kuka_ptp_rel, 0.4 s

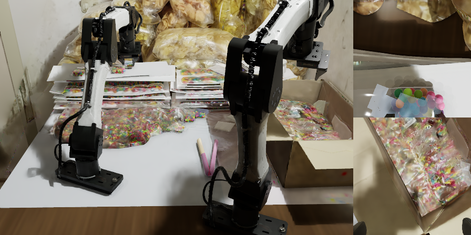R joints -13 76 98 -83 -5 -11, 275 -277 319, 48 -2 -88, -2 -100 2, 94. L joints 14 128 128 -64 -8 -14, 510 385 177, 38 24 -89, 51 -86 -2, 33. Camera -629 -319 642, 81 35 -48, 40 -92 0

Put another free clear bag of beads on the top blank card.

L: PTP_REL {A1 0.06, A2 0.10, A3 -0.04, A4 0.15, A5 0.04, A6 0.05}
L: GRIP(26.6)
